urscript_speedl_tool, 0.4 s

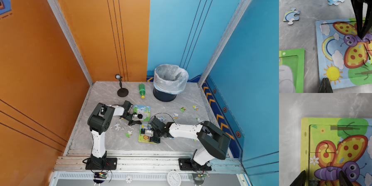R 76 877 289, -42 91 5, 12 0 99, 47. L 3 878 405, 79 59 -19, -24 0 -97, 0. Camera 897, 0 77 64, 100 1 0

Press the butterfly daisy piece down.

speedl(in_tool([0.036, -0.009, -0.015, 0.00, -0.41, -0.02]), a=5) # right
rq_move(130) # right
speedl(in_tool([-0.001, 0.001, 0.001, 0.00, 0.00, 0.00]), a=5) # left
rq_move(255) # left
